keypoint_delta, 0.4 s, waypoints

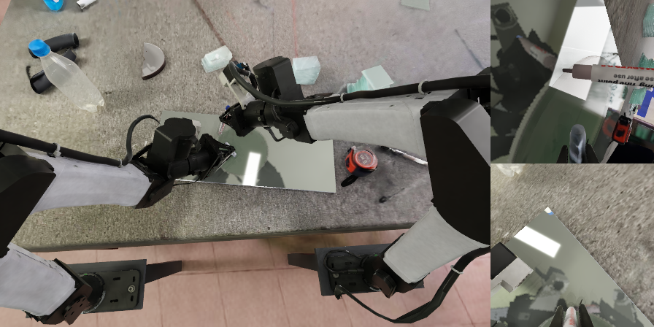R -34 500 313, -71 62 32, 61 34 71, 10. L -24 546 239, 67 58 47, 47 -82 34, 12. Camera 571, 3 93 35, 100 -3 0

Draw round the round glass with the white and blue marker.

R528514510527518528519510510 L492516491486527491495506497
